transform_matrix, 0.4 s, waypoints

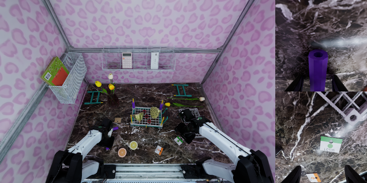R 193 -218 85, 8 11 -99, -75 -65 -13, 67. L 157 273 15, 0 0 -100, -14 -99 0, 44. Camera -81 59 886, 63 1 -77, 0 -100 -1
right matrix: 0.662 -0.746 0.081 0.193 -0.749 -0.653 0.106 -0.218 -0.026 -0.131 -0.991 0.085; gripper: 0.067
left matrix: 0.990 -0.140 0.000 0.157 -0.140 -0.990 0.002 0.273 -0.001 -0.002 -1.000 0.015; gripper: 0.044

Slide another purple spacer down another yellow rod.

right matrix: 0.594 -0.804 0.027 0.194 -0.805 -0.594 0.018 -0.221 0.002 -0.032 -0.999 0.065; gripper: 0.068
left matrix: 0.990 -0.140 0.000 0.157 -0.140 -0.990 0.002 0.273 0.000 -0.002 -1.000 0.015; gripper: 0.045
